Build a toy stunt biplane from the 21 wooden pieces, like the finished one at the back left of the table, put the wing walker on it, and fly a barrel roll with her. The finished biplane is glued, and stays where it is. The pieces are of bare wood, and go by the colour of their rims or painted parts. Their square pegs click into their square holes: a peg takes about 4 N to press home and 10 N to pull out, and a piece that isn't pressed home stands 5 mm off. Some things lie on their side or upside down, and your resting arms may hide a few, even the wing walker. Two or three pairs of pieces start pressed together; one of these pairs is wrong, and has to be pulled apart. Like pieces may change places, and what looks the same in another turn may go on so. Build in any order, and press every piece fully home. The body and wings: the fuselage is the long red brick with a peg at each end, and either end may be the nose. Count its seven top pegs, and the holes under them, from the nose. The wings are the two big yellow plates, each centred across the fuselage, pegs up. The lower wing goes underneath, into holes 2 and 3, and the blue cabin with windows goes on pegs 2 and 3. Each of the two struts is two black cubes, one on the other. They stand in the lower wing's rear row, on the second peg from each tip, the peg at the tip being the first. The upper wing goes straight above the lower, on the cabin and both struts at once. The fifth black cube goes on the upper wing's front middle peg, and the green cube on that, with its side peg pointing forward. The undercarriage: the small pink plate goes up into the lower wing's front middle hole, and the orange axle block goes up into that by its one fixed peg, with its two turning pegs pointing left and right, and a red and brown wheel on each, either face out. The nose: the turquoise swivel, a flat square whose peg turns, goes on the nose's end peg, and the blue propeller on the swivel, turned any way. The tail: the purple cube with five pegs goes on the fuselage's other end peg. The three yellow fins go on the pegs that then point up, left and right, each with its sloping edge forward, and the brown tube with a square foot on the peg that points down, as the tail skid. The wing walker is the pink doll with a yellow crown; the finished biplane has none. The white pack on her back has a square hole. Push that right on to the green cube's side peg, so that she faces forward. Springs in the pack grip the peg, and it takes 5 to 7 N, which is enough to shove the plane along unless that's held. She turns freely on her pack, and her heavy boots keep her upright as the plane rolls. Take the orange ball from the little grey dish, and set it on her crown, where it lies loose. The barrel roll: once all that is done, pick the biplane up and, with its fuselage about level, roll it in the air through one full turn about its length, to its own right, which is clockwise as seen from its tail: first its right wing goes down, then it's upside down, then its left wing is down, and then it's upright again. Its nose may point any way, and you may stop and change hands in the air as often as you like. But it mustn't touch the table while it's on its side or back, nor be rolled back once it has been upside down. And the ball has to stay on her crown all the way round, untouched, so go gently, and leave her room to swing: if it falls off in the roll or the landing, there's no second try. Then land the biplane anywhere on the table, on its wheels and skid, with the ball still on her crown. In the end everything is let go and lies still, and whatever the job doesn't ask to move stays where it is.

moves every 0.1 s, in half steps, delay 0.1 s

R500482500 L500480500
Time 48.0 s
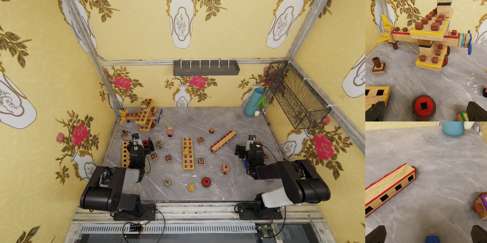C550 R593705375512548587599500486088 L436690380485528595598493517089

R498462501 L503458500
R498444501 L503438498
R500434503 L503428498
R499434496 L502436493496502501500
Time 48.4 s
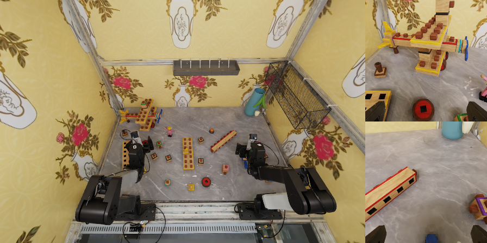C550 R593698375512547588599500486088 L436681380486525596598492517089

R500436487 L504446492486502501500
R490444497484498502500 L505466503470504504500
R479452509474494503500 L510484515455506505500
R468466515462492504500 L513508513444508506500
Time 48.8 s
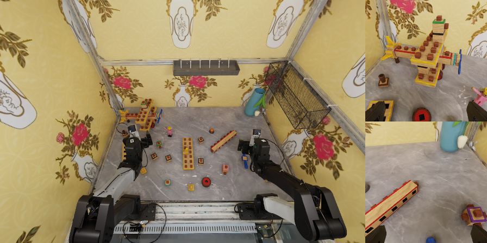C550 R593687376512548587599500487088 L436670382486530594598494517089

R462478507455490505500 L517524505437512504500
R462486494449492507500 L515532490434512504500
R463488486447492507500 L515528480434514504500
R463484476445492505500 L516520469436514502500
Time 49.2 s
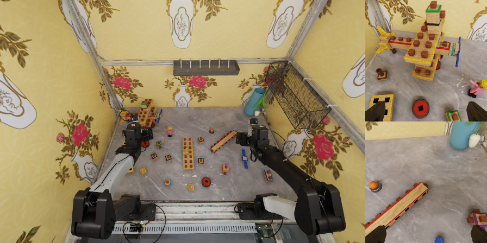C550 R587680379506561579600501491088 L439669385489550586599498513089

R464480467445492505500 L515516460437514501500
R465478456444494503500 L512512450436512500500
R466476448444494503500 L510510441436512500500
R469474438443494502500 L508504433436510500500
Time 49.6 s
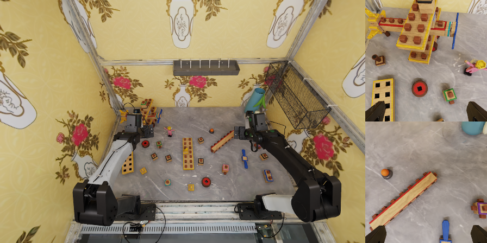C550 R581673378501579561600502496088 L442668382494574567600501507089

R474476431444496501500 L506502427438510498500
R483486437456498499500 L502504435450508498500
R486486434459498499500 L502502432452506497500
R488484436459498499500 L503498426450506498500
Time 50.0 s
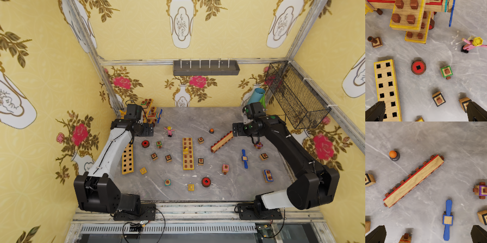C550 R577668372499590544600502498088 L443666376497587549600502503089

R489480447466498499500 L503492436458506498500
R491486456473498498500 L502494445465504497500
R495494458478500497500 L500500449470504498500
R496494465480500498500 L498500456475502497500
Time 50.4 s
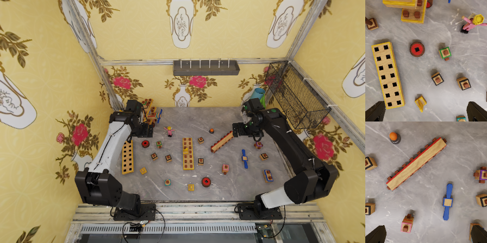C550 R576665368499594534600501499088 L443664370499593537600501501089

R495490471484500500500 L499496463478502497500
R495490478487500500500 L498496468483502498500
R496494482490500500500 L499496476487502500500
R496496488494500499500 L498500481490502500500
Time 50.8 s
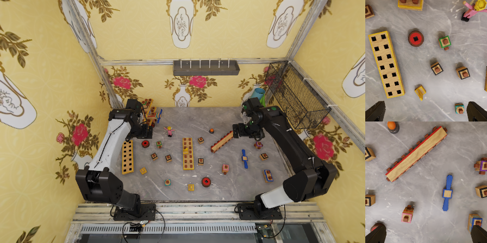C550 R576664365500596528600501499088 L444664367500596529600500500089

R497498490 L497498487492502499500
R497496492 L499496488494502499500
R498496491 L498496491
R498496494 L498498491
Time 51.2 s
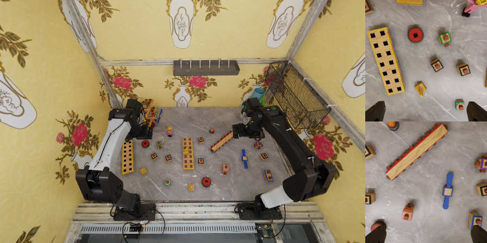C550 R575664364500596527600501499088 L444664366500596527600500500089

R500496497 L498498494
hold
hold
hold
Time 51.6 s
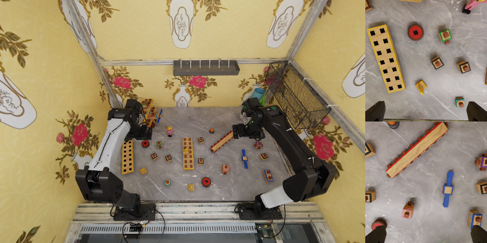C550 R575663363500597526600501499088 L443663365500597525600500499089

hold
L518504514498514501460
L536510523497530505460
L551516529495542507468
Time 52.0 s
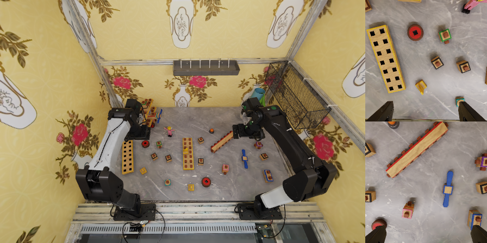C550 R575663363500597526600501499088 L444663365500597525600501497060

L559522527493548508488
L560522524493550508494
L559520527495550507500
L561522523495552507500
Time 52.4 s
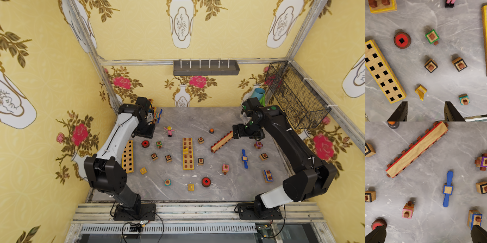C550 R575663363500597526600501499088 L452667370502598520597503474039

L562524520495552507500
L565526518495552507500
L565528518495552507500
L566530516495552507500
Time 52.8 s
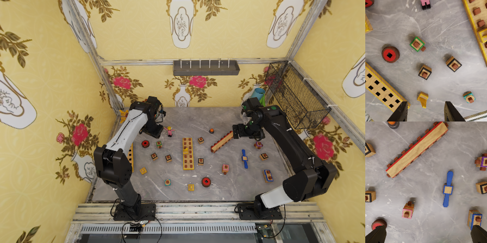C550 R575663363500597526600501499088 L463671373503599515585505448039

L567530514495552507500
L569532509495552507500
L570532508497552505500
L571534505497550505500
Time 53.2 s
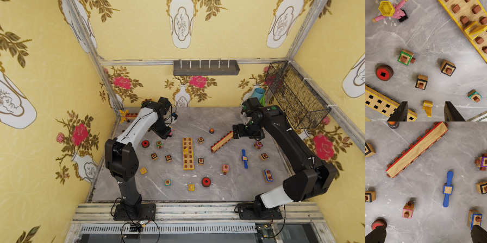C550 R575663363500597526600501499088 L471676375503599511571506430039

L569536504497550505500
L570538501495552504500
L571540500494552505500
L572540497494552505500
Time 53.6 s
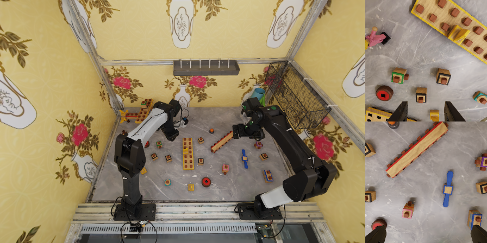C550 R575663363500597526600501499088 L482681376503600508551505414039

L573542493494552505500
L572544484494552505500
L569544484494550505500
L548532487496536501500
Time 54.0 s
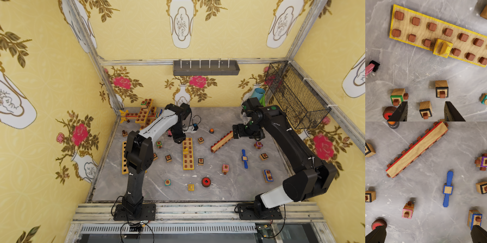C550 R575663363500597526600501499088 L494689375501600503524503403039

L543532489496532501500
L538528487496530501500
L541532488496528501500
L538530487496526501500
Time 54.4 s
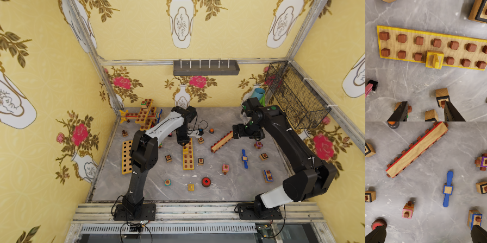C550 R575663363500597526600501499088 L499692374500600502509502400039

L528530488496518501500
L518526491497510500500
L512526493497506500500
L510530490
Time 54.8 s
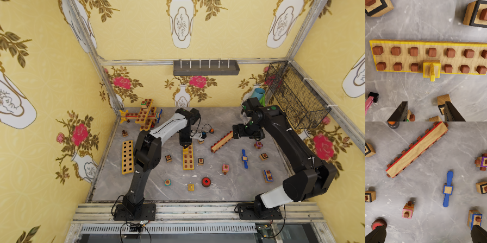C550 R575663363500597526600501499088 L502695374500600502503502400039

L506536485494504502500
L505540483494504502500
L505534483494504502500
L506528485494502502500
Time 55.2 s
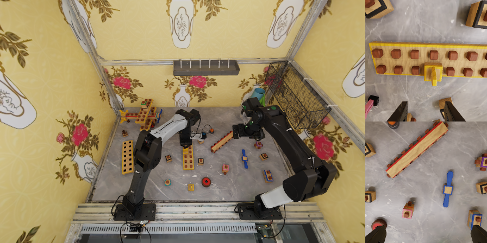C550 R575663363500597526600501499088 L502697374500600502502502400039

L506522485
L506520485494502502500
L506520485494502502500
L505520483494502502500
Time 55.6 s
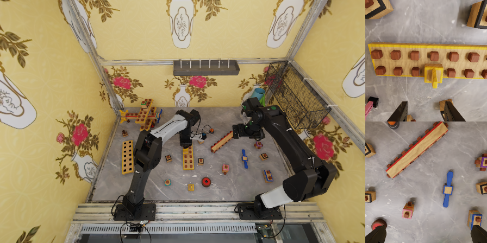C550 R575663363500597526600501499088 L502698374501600502502502400039

L503520485494502502500
L501514489
L500506497
hold
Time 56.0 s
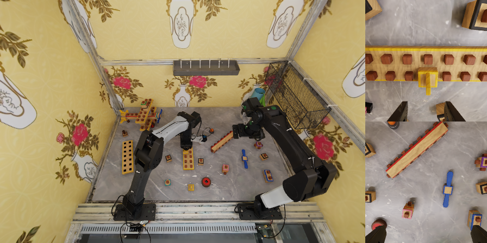C550 R575663363500597526600501499088 L502700372500600500501500400039

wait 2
L497512500
L494524499
L494534499
L497534502
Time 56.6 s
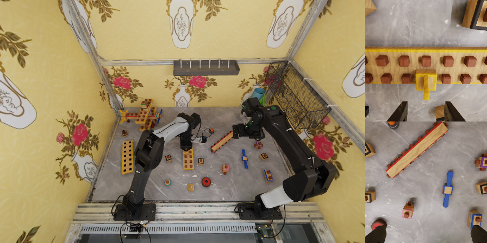C550 R575663363500597526600501499088 L502703371499600499501499400039

L503532508
L503530508
L503526508
L501520507
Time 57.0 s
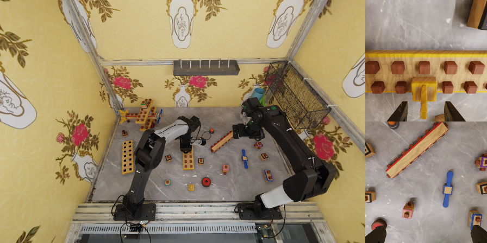C550 R575663363500597526600501499088 L502709371499600499501499400039

L501518507
L501516507
L502510506
L503500508503500500500
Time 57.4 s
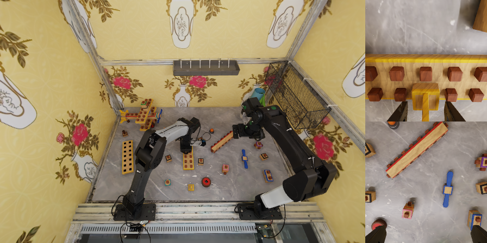C550 R575663363500597526600501499088 L502711371500600500501500400039

L502496506503500500486
L499494506503500500486
L499494506503500500468
L499496506503500500475
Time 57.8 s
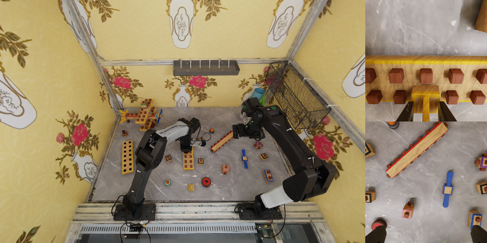C550 R575663363500597526600501499088 L502711371500600499501499400017

L499496506503500500492
L499496506
L499496506
L499496506
L499496506
L499496506
L499496506
L501496504
L501496504
L501496504
L500496503
L501496502
L501496502
L501496502
L501496502
hold
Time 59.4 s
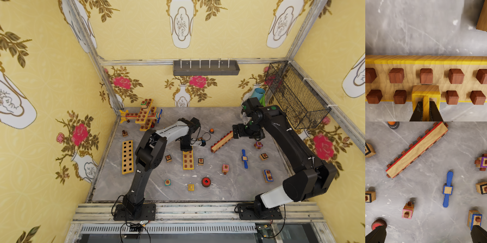C550 R575663363500597526600501499088 L502711372499600500501500400005

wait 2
L501478502
L501460504
L501434502
L495418494
